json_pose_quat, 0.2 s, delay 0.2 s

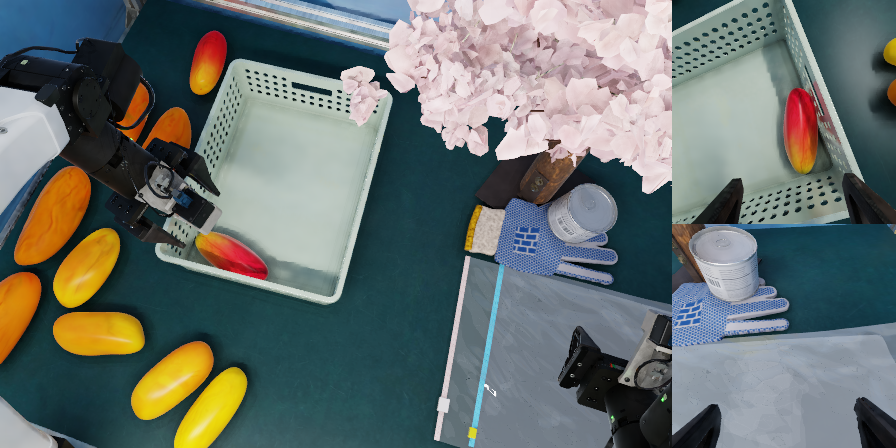R 371 -309 59, 81 1 -59, 1 -100 -1, 92. L 350 258 136, 0 -52 -86, -96 25 -15, 71. Camera 161 6 762, 35 11 -93, 31 -95 0
{"right": {"position": [0.371, -0.309, 0.059], "rotation": [0.005, -0.890, 0.000, -0.455], "gripper": 0.092}, "left": {"position": [0.350, 0.258, 0.136], "rotation": [0.159, 0.572, -0.775, 0.215], "gripper": 0.071}}

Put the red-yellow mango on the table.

{"left": {"position": [0.352, 0.259, 0.124], "rotation": [0.099, 0.623, -0.769, 0.100], "gripper": 0.072}}
